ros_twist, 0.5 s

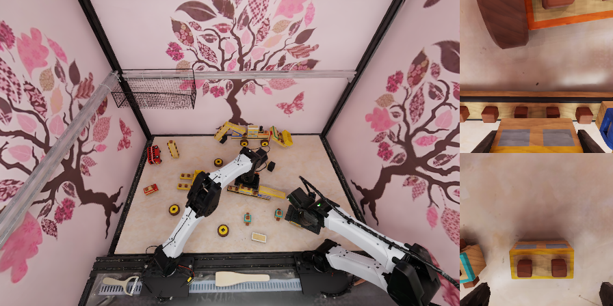R 156 -254 66, 22 -12 -97, -47 -88 1, 90. L 329 -28 58, -1 1 -100, -25 -97 -1, 63. Camera -123 63 887, 63 -1 -77, -2 -100 0

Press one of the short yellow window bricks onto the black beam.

right_twist: {linear: {x: 0.000, y: 0.000, z: 0.000}, angular: {x: 0.00, y: 0.00, z: 0.00}}
right_gripper: {position: 0.091}
left_twist: {linear: {x: 0.002, y: 0.002, z: -0.003}, angular: {x: 0.00, y: 0.00, z: 0.00}}
left_gripper: {position: 0.049}
